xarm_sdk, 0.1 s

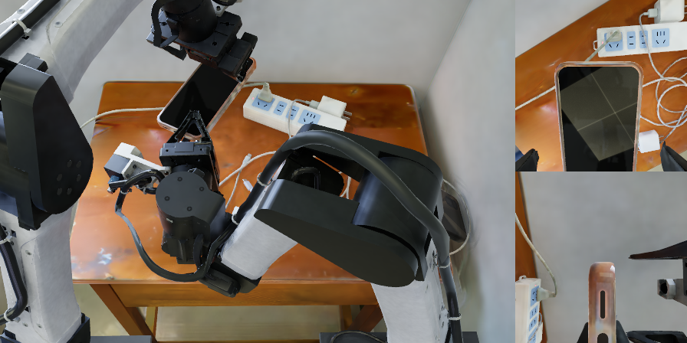R 313 64 156, 100 -1 2, -2 9 100, 14. L 383 42 206, 21 -18 -96, -50 -86 5, 92. Camera -114 -1 699, 54 -3 -84, -2 -100 3
right.set_servo_cartesian([313.3, 64.1, 156.2, 88.9, 5.1, 89.3])
right.set_gripper_position(132)
left.set_servo_cartesian([383.1, 41.6, 205.8, 177.1, -15.9, -29.5])
left.set_gripper_position(850)

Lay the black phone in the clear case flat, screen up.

right.set_servo_cartesian([313.3, 64.0, 156.1, 88.9, 5.0, 89.3])
right.set_gripper_position(0)
left.set_servo_cartesian([385.2, 40.4, 183.2, 176.2, -13.5, -29.2])
